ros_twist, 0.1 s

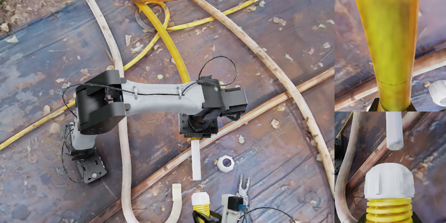R 227 -131 82, -16 80 -58, 73 -30 -62, 42. L 313 74 82, -13 -12 -98, 89 -45 -6, 25. Camera 150 -75 1003, 13 25 -96, 89 -45 0

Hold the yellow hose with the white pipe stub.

right_twist: {linear: {x: 0.008, y: 0.018, z: -0.003}, angular: {x: 0.00, y: 0.00, z: 0.00}}
right_gripper: {position: 0.000}
left_twist: {linear: {x: -0.001, y: 0.001, z: 0.008}, angular: {x: 0.00, y: 0.00, z: 0.00}}
left_gripper: {position: 0.000}
